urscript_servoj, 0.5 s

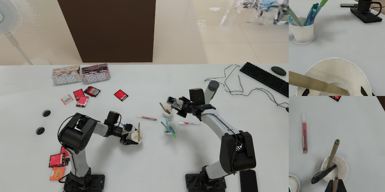R joints 10 88 57 -19 -28 -57, 378 -164 139, 48 56 -68, 88 -35 34, 8. L joints -23 110 39 12 70 57, 226 43 41, -20 -93 -30, -98 21 1, 63. Camera -128 7 976, 57 -1 -82, -1 -100 0
servoj([0.1698, 1.5362, 0.9936, -0.3290, -0.4856, -0.9878]) # right
rq_move(233) # right
servoj([-0.4009, 1.9192, 0.6726, 0.2069, 1.2162, 0.9974]) # left
rq_move(85) # left

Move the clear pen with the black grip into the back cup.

servoj([0.1512, 1.6020, 0.9485, -0.2335, -0.5272, -1.0020]) # right
rq_move(250) # right
rq_move(92) # left
